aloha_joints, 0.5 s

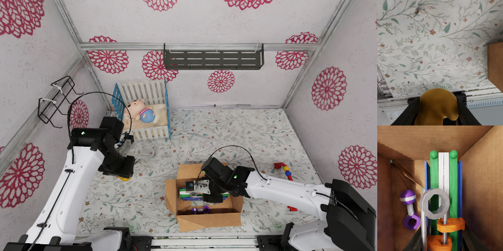R joints 54 90 55 -30 -10 -36, 180 1 81, 11 44 -89, 99 2 13, 44. L joints -2 75 78 -88 1 7, 210 290 214, 9 -1 -100, -17 -99 0, 44. Camera -57 52 803, 64 1 -77, -1 -100 -1
[-0.043, 1.307, 1.360, -1.544, 0.019, 0.116, 0.48, 0.947, 1.563, 0.952, -0.527, -0.180, -0.627, 0.48]

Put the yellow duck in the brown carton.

[-0.043, 1.307, 1.360, -1.544, 0.019, 0.116, 0.00, 0.949, 1.534, 0.980, -0.591, -0.169, -0.620, 0.57]
